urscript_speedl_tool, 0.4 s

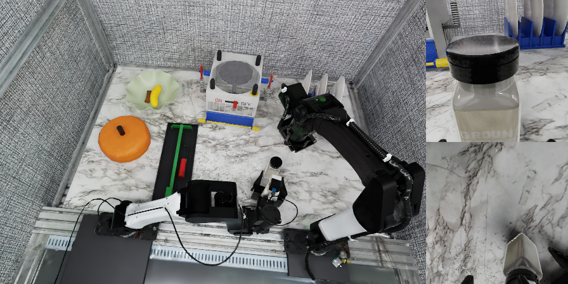R 264 703 423, 9 97 21, 43 16 -89, 32. L 221 832 352, 33 4 94, 94 3 -33, 69. Camera 871, 1 86 51, 100 -1 0

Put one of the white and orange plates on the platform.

speedl(in_tool([0.066, -0.023, 0.007, 0.22, 0.17, -0.38]), a=5) # right
rq_move(169) # right
speedl(in_tool([0.043, -0.075, -0.072, 0.06, -0.05, -0.01]), a=5) # left
rq_move(66) # left
